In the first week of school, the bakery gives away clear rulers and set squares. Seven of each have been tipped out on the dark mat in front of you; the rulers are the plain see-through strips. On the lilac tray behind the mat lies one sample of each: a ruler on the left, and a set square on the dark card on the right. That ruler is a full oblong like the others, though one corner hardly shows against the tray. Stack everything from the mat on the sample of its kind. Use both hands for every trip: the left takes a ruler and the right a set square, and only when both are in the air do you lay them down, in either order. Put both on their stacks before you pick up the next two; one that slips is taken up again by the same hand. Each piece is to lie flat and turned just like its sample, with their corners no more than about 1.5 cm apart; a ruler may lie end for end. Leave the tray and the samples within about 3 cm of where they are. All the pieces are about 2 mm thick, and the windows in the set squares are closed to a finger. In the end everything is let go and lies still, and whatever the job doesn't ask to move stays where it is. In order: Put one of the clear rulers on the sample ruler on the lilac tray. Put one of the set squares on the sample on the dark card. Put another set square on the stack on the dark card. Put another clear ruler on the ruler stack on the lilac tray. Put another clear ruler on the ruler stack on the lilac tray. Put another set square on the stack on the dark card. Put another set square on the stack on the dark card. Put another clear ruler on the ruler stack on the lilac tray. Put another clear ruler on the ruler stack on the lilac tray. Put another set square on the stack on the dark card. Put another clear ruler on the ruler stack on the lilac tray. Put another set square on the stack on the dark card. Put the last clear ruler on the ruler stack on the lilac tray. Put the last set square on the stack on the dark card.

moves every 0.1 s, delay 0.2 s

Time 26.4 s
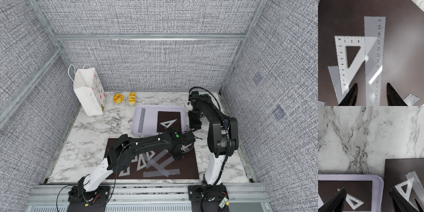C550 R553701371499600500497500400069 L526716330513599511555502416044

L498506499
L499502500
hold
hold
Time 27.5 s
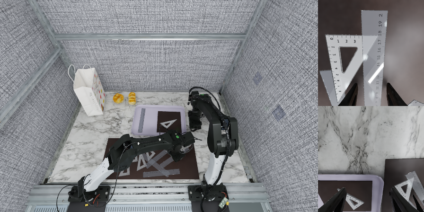C550 R553701371499600500497500400069 L525720330512599508554500416044

L501510499
L501510498501500500474
L501510498501500500474
L500510497500500500485
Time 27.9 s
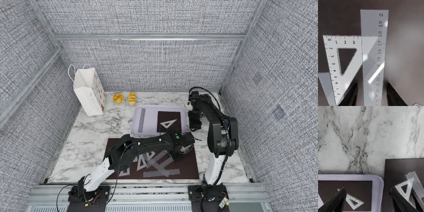C550 R553701371499600500497500400069 L525720330513599509554501416038

L499510497499500501491
L499510497499500501491
L499510497499500501491
L499504497
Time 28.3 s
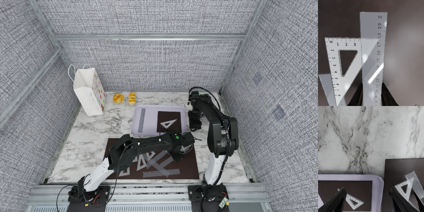C550 R553701371499600500497500400069 L526720330514599510555501416027

L499499497
L498479497
L498459498
L485444504500495501490
L472438511500491500490
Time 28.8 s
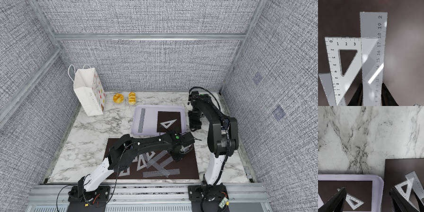C550 R553701371499600500497500400069 L526719330513599509554501416027

L442452520499484501490
L423458529500479499490
R495500497500499500500 L414467534501475497490
R490500494500497500500 L420473538503474494490
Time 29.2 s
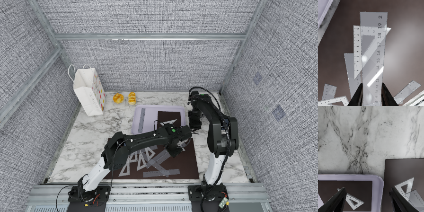C550 R553701371499600500497500400069 L516709333509599508561501421027

R471500481500490500500 L427479538504474493490
R452498470501483501500 L429482538504475493490
R434494461503477501500 L429483537504475494490
R427488460505475502500 L427483538504476494490
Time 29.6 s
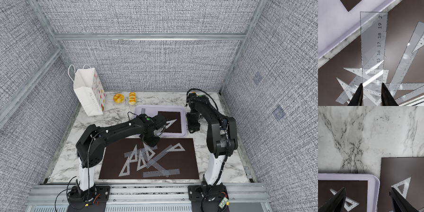C550 R548703366499600496503496400069 L485706344505599509581501441027

R425488460506475503500 L426483537505476495490
R425491459505476503500 L425484536505477495490
R426493458504477502500 L429485533504479496490
R426493458503477502500 L432485532504481497490
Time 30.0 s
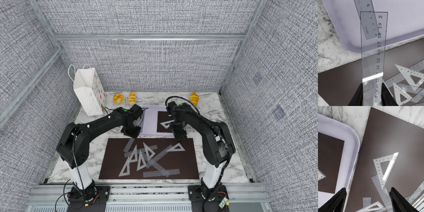C550 R524702351500600496534496406069 L458705356505599511595499468027

R425493458503477503500 L453486523504488497490
R424494460503477503500 L470486515504493498490
R424497459502477502500 L490487508504499498490
R425497457501477501500 L500487504504501498490
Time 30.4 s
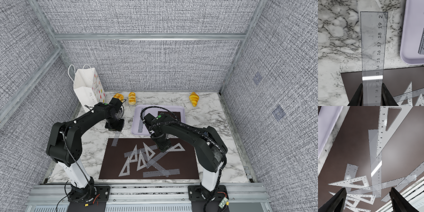C550 R499701335499600498561499421069 L435704366503599513600498491027

R425497456501476500500 L503487503504501498490
R427496456501476500500 L502487503504501499490
R434506458501477499500 L502487503504501499490
R441516461501478499500 L502487503504501499490
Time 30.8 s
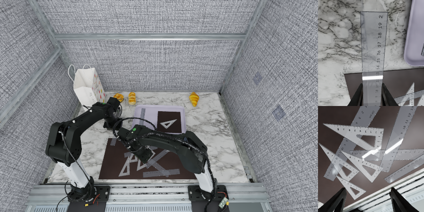C550 R472702320498600498581500441069 L434704366504599513600497491027

R462529474501484498500 L502487502503500499490
R478537485501489498500 L502488502503500499490
R491533496501494500500 L501492502
R493529502502497502500 L501496501
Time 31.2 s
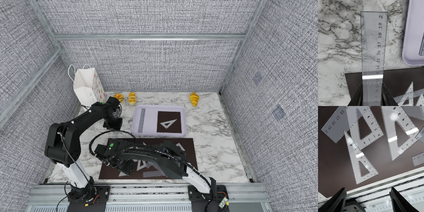C550 R454709307500600497592499460069 L434703367504599515600497491027

R493520504502498503500
R492513505502499503500
R493507505502499503500
R495504504
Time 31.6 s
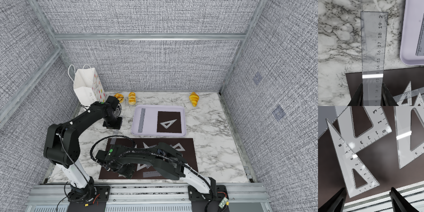C550 R454718305502600497593497463069 L434701367505599516600497491027

R497503503
R497502503
R498502503
R498502504
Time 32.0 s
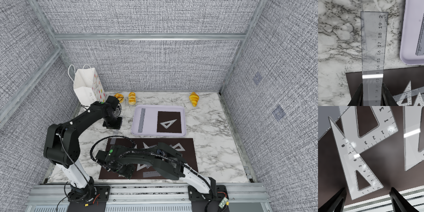C550 R453718306500600497593499463069 L434701367505599516600497491027

R499502503
R499502502
hold
hold
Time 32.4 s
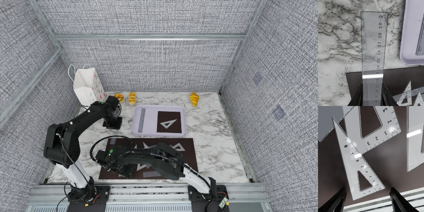C550 R452719306499600498593500463069 L434701367505599516600497491027

hold
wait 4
R501504500
R501508500
R500510500
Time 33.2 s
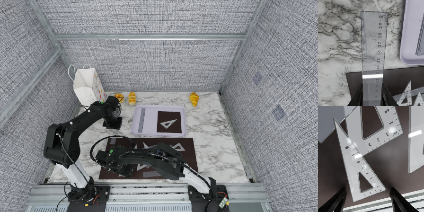C550 R452719306499600499593500464069 L434701367505599516600497491027

R500511500
R500511500
R501511500
R501510499500500499474
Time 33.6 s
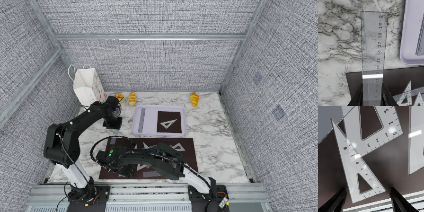C550 R453720306499600499593500464069 L434701367505599516600497491027

R501511499500500499474
R501510499500500499486
R502510500499500499489
R502510500499500499489
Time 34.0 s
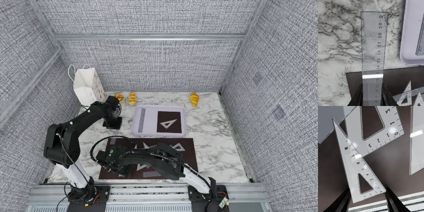C550 R452720306499600499593501464054 L434701367505599516600497491027

R502510499499500499489
R502505499
R502499499
R503479500
R502459500
R510448512499505500490
R519443524499509501490
R540456544498517499490 L504500504
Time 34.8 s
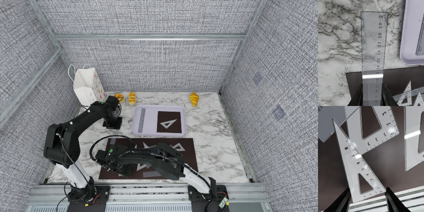C550 R452716307499600499593500464054 L434701367505599516600497491027

R550461559499522501490 L508500508
R556467566499525503490 L525501523
R556474567499526504490 L541505534498498500490
R552478565499526505490 L557507545498497501490
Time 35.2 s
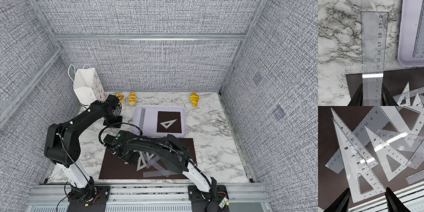C550 R464709322503600498586497449054 L436700370506598518599496490027

R548480564500526506490 L562508549497496501490
R546480564500525506490 L558506547497495502490
R546478565501525506490 L551506543496494503490
R545478566501525506490 L531513526495494504490
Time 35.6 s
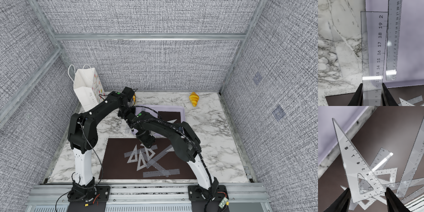C550 R484708346503600495567494426054 L456700388509598520599493489027

R545480567500525506490 L515521510495494505490
R543488560498524504490 L498531493492495506490
R542493553497522503490 L493535492493497506490
R528501533497516502490 L493534496496498505490
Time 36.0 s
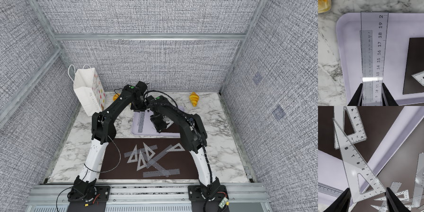C550 R501705371498600499543500410054 L470702400510597521599492492027

R515507517497510502490 L494536497497498504490
R502513501497505502490 L496529500499498503490
R494517497498503503490 L497521503501498503490
R494515498500502503490 L498514504
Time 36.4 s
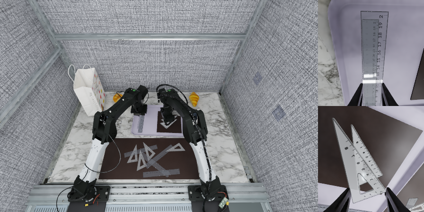C550 R513709384498600497527498404054 L469710397507599515600494493027

R493510500501502504490 L497513502
R492503503502502504490 L496514500
R492499503502502504490 L496514499499499503490
R493497502501502503490 L496512499
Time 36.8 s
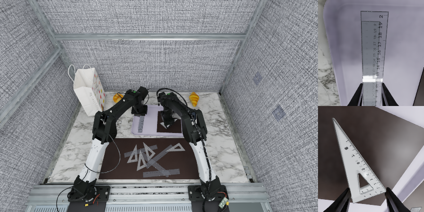C550 R513716383498600495527495404054 L470713398507598517600494494027

R494497500501502503490 L496511499
R494496500500502503490 L496511498499499503490
R494496499500502503490 L496511498499499503490
R494493500500502503490 L496511498499499503490
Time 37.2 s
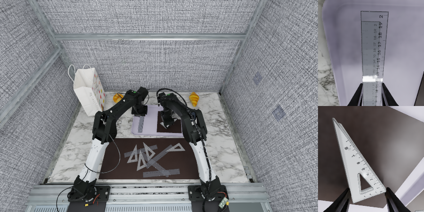C550 R513717384497600496527497404054 L470713399507598517600494494027

R494493500500502503490 L496510498
R495493499 L497507499
R495493499 L498505499
R496494500 L499504499
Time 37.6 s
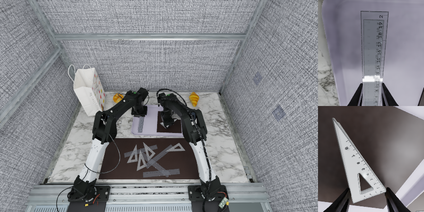C550 R512717384496600496526497404054 L469715398505598517600496495027

R497494500 L500503499
R498494501
R499495500
R500496500
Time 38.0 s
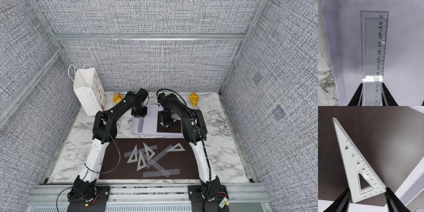C550 R512717384495600495525497403054 L468716398504599516600497495027

R500497500
R500497500
R500497500
R500497500
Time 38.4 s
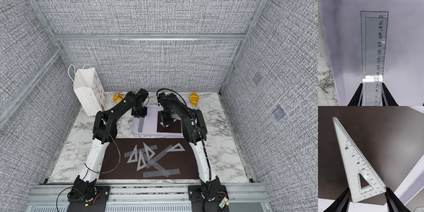C550 R512716383494600495525497403054 L468716398504599516600497495027

R500498501
R500498501
R500498501
R500498501
R500498501
R500498500
R500498501501499500516 L500498500500500500518
R500498500501499500516 L500499500500500500518
R500498500501500500512 L500499500500500500513
R500498500
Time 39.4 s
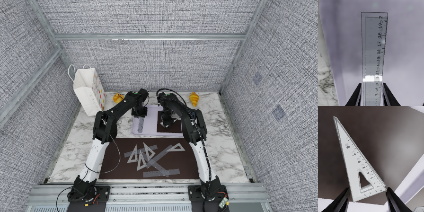C550 R511716383494600495525497403063 L468716398504599516600497495037

hold
hold
R501496500 L500493499
R501491500 L500488499
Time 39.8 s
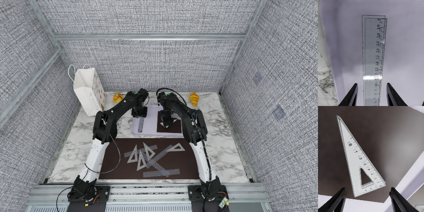C550 R511715384494600496525498403069 L468716398504599516600497495043

R501474499 L500472499500501499500
R501457499 L500460497500501499500
R509459485500502499500 L502465480498507501500
R518469469499504498500 L505477463495514502500
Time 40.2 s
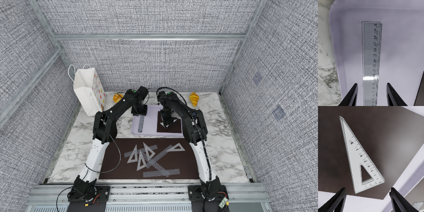C550 R511712384494600497525498403069 L469710399505598519600496495043

R533486443498507496500 L510491434493526504500
R539495433499511496500 L518487420495535503500
R541505430502513497500 L525480415499541499500
R539508437505514498500 L531477420502543496500
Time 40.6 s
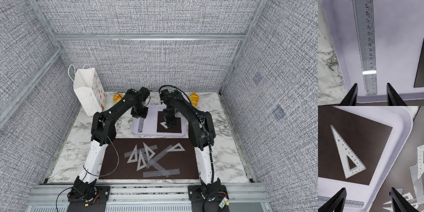C550 R518701371495600496522497403069 L470707386502600509598500481043

R531526453506512499500 L530483421502544496500
R524541466505511499500 L527490420501544497500
R513548488504508499500 L525493418500544498500
R505548501503506499500 L524493417499544499500
